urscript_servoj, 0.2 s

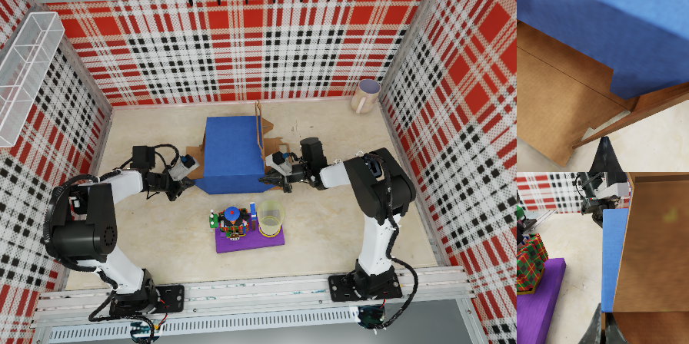R joints 18 114 51 25 -67 -35, 331 -34 91, 0 97 -25, 100 -1 -3, 2. L joints 0 100 50 -17 39 52, 349 203 52, 31 -62 -72, -87 -49 4, 0. Camera -111 3 874, 51 -3 -86, -6 -100 0
servoj([0.3162, 1.9954, 0.8859, 0.4290, -1.1741, -0.6129]) # right
rq_move(249) # right
servoj([0.0072, 1.7406, 0.8642, -0.2901, 0.6729, 0.9046]) # left
rq_move(255) # left

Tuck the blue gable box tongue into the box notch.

rq_move(255) # right
servoj([-0.0584, 1.8035, 0.9419, -0.2189, 0.6148, 0.8345]) # left
